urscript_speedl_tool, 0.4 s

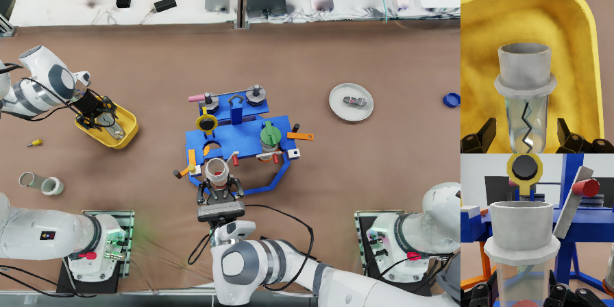R -55 727 194, -14 18 97, 99 -1 15, 54. L -514 879 440, 19 97 -17, 73 -2 68, 72. Camera 934, -2 94 33, 100 2 0

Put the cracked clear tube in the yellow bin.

speedl(in_tool([-0.001, 0.000, 0.001, 0.00, 0.00, 0.00]), a=5) # right
rq_move(213) # right
speedl(in_tool([-0.014, 0.000, -0.062, -0.01, 0.01, -0.01]), a=5) # left
rq_move(40) # left
